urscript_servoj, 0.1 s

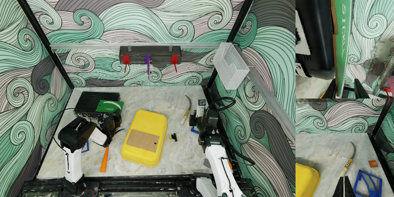R joints -6 55 40 -10 -5 -4, 339 -323 232, 91 1 -42, 1 -100 1, 0. L joints -25 118 38 69 -17 -94, 450 144 76, 97 -14 -20, 20 -1 98, 27. Camera -126 -55 908, 64 0 -77, -1 -100 0
servoj([-0.0998, 0.9526, 0.6915, -0.1788, -0.0872, -0.0644]) # right
rq_move(255) # right
servoj([-0.4360, 2.0508, 0.6632, 1.1958, -0.3033, -1.6373]) # left
rq_move(180) # left

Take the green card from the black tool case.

servoj([-0.4330, 2.0813, 0.6732, 1.1786, -0.2854, -1.6245]) # left
rq_move(178) # left
